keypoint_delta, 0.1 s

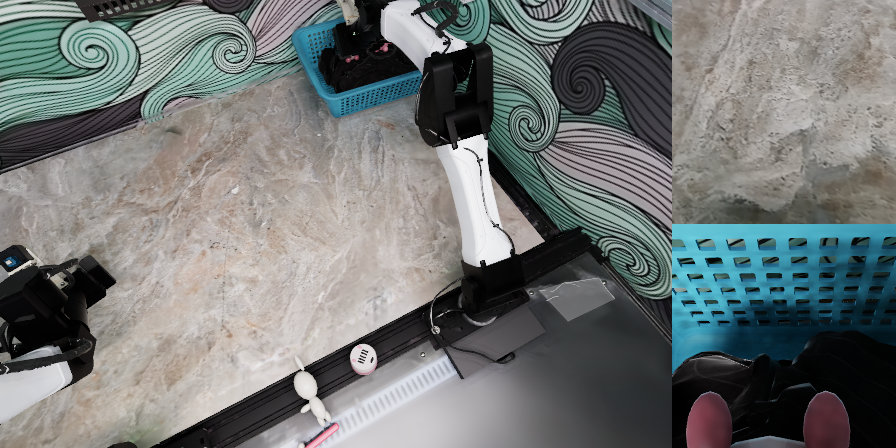R 27 580 776, -29 75 59, 92 3 40, 52. L -494 630 211, -58 53 62, 74 2 67, 94. Camera 700, 0 89 46, 100 0 0

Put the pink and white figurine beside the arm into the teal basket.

R504500510543493530470489496 L500500500503499503496499497
